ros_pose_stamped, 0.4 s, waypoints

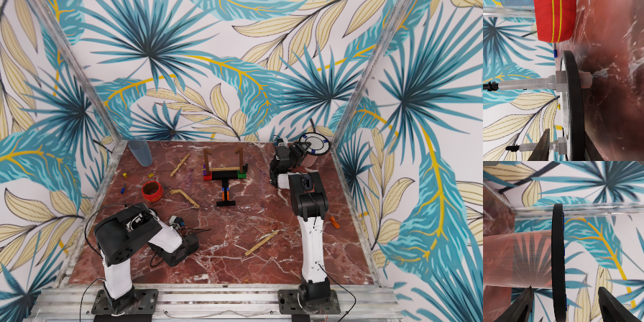R 573 -373 150, 56 -83 1, -1 0 100, 69. L 237 287 44, 64 73 -24, -17 -17 -97, 28. Camera -110 -60 911, 63 -2 -78, 0 -100 2
right_pose: {position: {x: 0.5734, y: -0.3733, z: 0.1505}, orientation: {x: 0.674, y: 0.205, z: 0.211, w: 0.678}}
right_gripper: {position: 0.0694}
left_pose: {position: {x: 0.2365, y: 0.2868, z: 0.0443}, orientation: {x: -0.734, y: 0.282, z: -0.214, w: 0.579}}
left_gripper: {position: 0.0280}

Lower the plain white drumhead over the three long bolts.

right_pose: {position: {x: 0.5797, y: -0.3701, z: 0.1465}, orientation: {x: 0.674, y: 0.217, z: 0.211, w: 0.674}}
right_gripper: {position: 0.0698}
left_pose: {position: {x: 0.2361, y: 0.2863, z: 0.0429}, orientation: {x: -0.741, y: 0.279, z: -0.214, w: 0.572}}
left_gripper: {position: 0.0326}
